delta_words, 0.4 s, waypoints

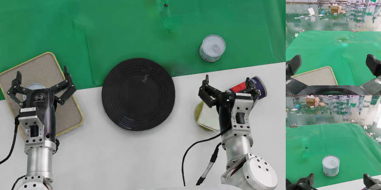R 239 1040 254, 6 60 80, 100 0 -8, 108. L -272 981 273, -10 30 95, 99 -2 11, 119. Camera 1196, 0 98 19, 100 0 0

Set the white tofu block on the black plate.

R left 24 down 73 near 102 tipnear 22 cw 16 tipleft 5 open 1
